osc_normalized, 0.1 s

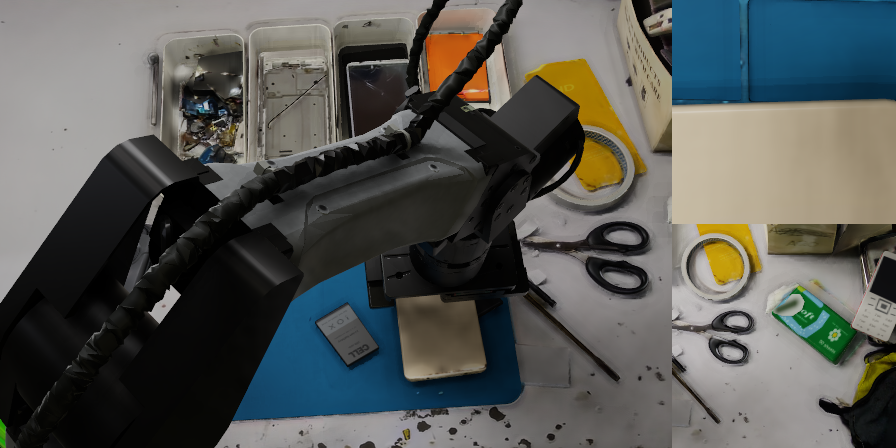R 272 -277 322, 48 0 -87, 0 -100 0, 93. L 305 -48 21, 13 2 -99, 10 -100 -1, 81. Camera -4 5 704, 48 4 -88, 1 -100 -4

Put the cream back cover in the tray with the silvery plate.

[0.000, 0.000, 0.000, 0.000, 0.000, 0.000, -1.00, 0.000, 0.000, 0.000, 0.000, 0.000, 0.000, -0.72]
